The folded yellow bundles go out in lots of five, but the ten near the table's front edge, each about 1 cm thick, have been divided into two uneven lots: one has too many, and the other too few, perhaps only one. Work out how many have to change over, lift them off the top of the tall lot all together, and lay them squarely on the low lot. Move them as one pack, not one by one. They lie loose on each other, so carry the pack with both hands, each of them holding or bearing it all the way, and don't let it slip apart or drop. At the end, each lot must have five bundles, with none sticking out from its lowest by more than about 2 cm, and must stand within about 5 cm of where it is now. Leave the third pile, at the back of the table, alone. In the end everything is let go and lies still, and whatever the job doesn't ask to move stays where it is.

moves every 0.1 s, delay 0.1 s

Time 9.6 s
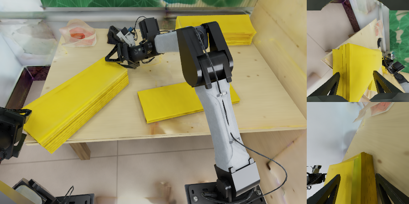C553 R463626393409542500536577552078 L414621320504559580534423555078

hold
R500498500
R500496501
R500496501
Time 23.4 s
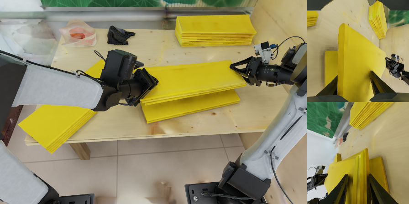C553 R579618382430543557561577518045 L504621358553559561561423521062

R504515493 L504507499
R504515493 L504507499
R503515493 L504507499
R503515493 L504507499
R503515493 L504507499
R503515493 L504507499
R504517493 L505508497
R505518493 L506510496
R507522493 L507512492
R509525493 L508515489
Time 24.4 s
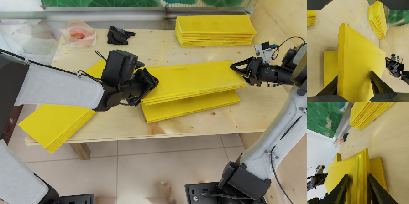C553 R580618382429541558561577519045 L504620358553558562561423520062

R509528492 L508518486498500503500
R509532492497501500500 L507521483497500502500
R508533491496501500500 L506523483496501501500
R507534491496501499500 L506524484496501501500
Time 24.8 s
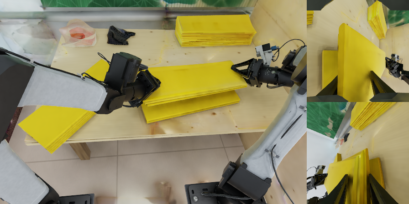C553 R580619382428539558559578522045 L505622357551558563562424520062

R507534490495501499500 L505523484496501501500
R507533490495502499500 L504521484496502501500
R507531489494502499500 L504519485496502501500
R507530489494502499500 L504517485495502502500
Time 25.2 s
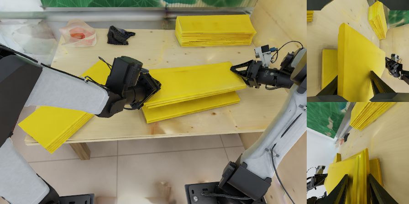C553 R580621383428538558559577523045 L506623357551557564561423520062

R507530488493502499500 L504518485495502502500
R507530488493502499500 L504517485495502502500
R507530488493502499500 L504517485495502502500
R507529488493502499500 L503516486496502502500
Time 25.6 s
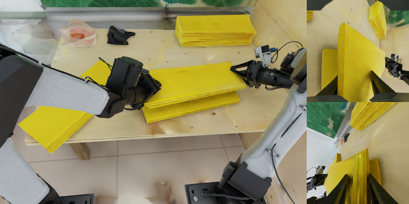C553 R581622383428538558559578523045 L506624356551558563561424521062

R506525489494502498500 L502513489497503502500
R505518492495502498500 L501508492498503501500
R505510495496502497500 L501503496
R504507498497501497500 L501501498
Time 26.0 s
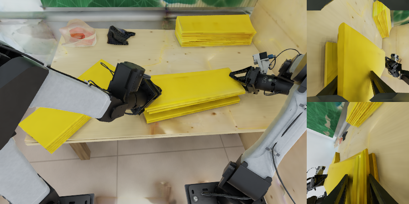C553 R581627380428539557558579520045 L506627354551561561562425523062

R504505499498501498500
R504505499498501498500
R504504499
R503504500
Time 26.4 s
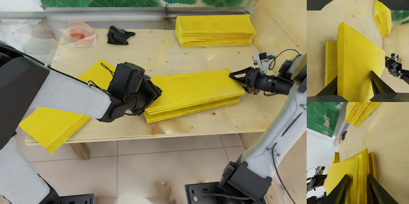C553 R581627380428540557559579519045 L507628353552561560562425523062

R502503500
L499498502
L498498503
L497498503
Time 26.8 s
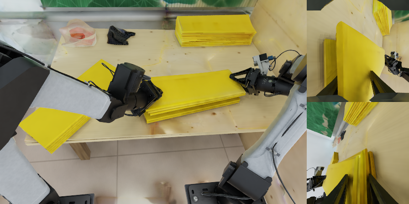C553 R582628380429541557560578518045 L507628352553561559562425522062

L497498503
L497498503
L497498503
L498498503
L498498503
L498498503
L498498503
L497498503501498501514
L497498502501498500510
R500498501 L492498501
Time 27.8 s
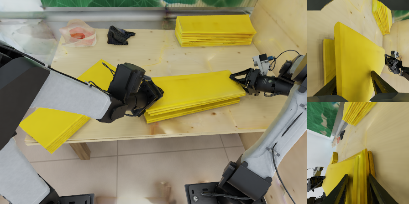C553 R582629379430543557561578517045 L508628352554561558564426519074

R499496501 L485498501500496499500
R499495501 L480497500500496498500
R498494502502500502500 L477492500500496497500
R498494502502500503500 L474492501500496496500
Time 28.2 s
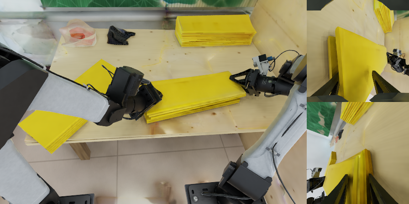C553 R582630379430545556562577516045 L504630350552563558566427519072

R498494501502500503500 L475491500500496496500
R498495501502500503514 L478496497498497497500
R498496501501500502511 L480497496496497498500
R500497501 L484491497495497498500
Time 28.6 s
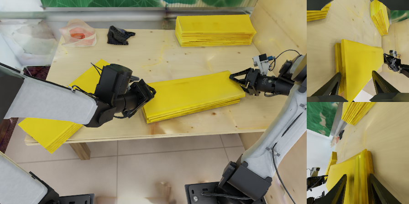C553 R582629380430543557561577517056 L500625350553559561564425516072

R503497502 L486487497495497498500
R507497503 L489478499496496497519
R510498503 L491471503497496497519
R511500503 L493463507499496496509
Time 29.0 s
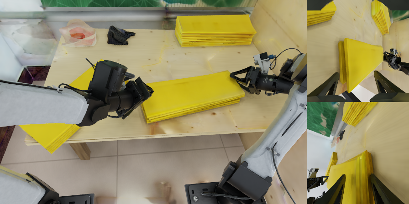C553 R583627381429542556560578518056 L497621347552563558566428519090

R514501502 L494459510500496495500
R513500499 L494464509500496495500
R510496498 L494468508499495496500
R508487498 L494477507498495496500
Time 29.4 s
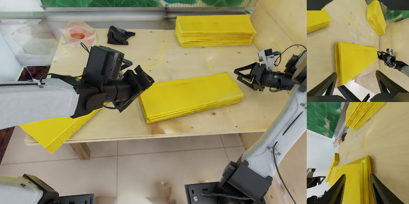C553 R586624383428540557559578519056 L497610347553561559566427517090

R507481498 L494482507498495496500
R508476498499501498537 L493489507498495496500
R508470498500501497537 L493492506498495496500
R508467498501501496517 L493493506497495496500
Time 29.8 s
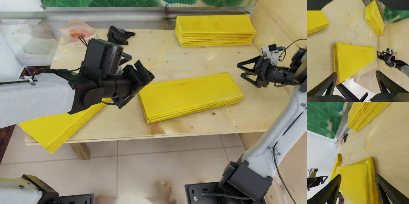C553 R587618383427540556557581517091 L497608348553561559566426517090

R507464499502500495500 L493494506497496496500
R507469499502500495500 L493494506497496496500
R506476498502501495500 L494494506497496497500
R505485496501501496500 L496494505498496497500
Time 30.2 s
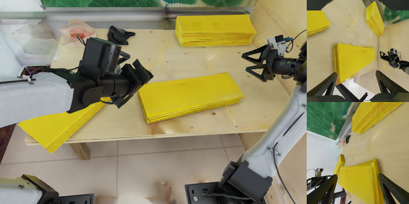C553 R588610384427539556557580518091 L495607348553561559565426519090

R504490495500501497500 L498495503499497497500
R504492496500501497500 L498498501499498498500
R503493496500501496500
R503493496500501496500
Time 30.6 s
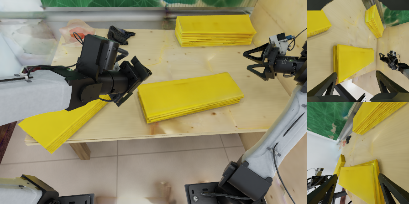C553 R588609384427539556557580518091 L495606349553560560563425521090

R503493496500501496500
R503495496499501497500
R502500497
R501504497
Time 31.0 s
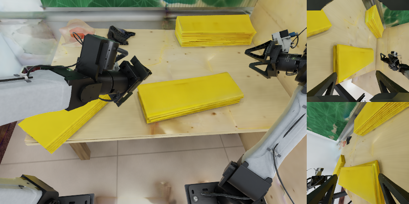C553 R589606383429540558559578519091 L495606349553560560562425521090

R500505498
R500503498
R500502499
hold
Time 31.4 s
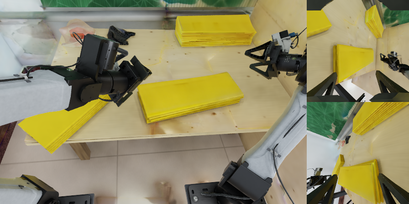C553 R589607383429542557560578518091 L495606349553560560562425521090

hold
hold
hold
hold
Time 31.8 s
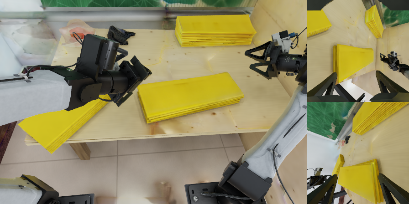C553 R589607383429542557560578518091 L495606349553560560562425521091

hold
hold
hold
hold
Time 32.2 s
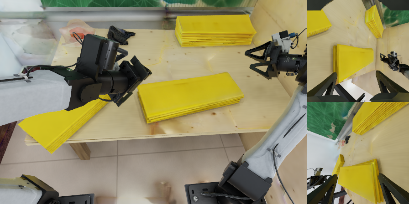C553 R589607383429542557560578518091 L495606349553560560562425521091

hold
hold
hold
hold
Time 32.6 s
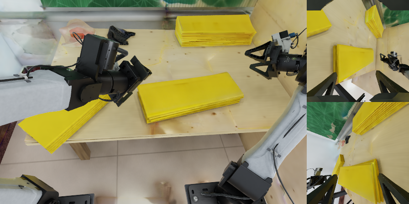C553 R589607383429542557560578518092 L495606349553560560562425521091

done
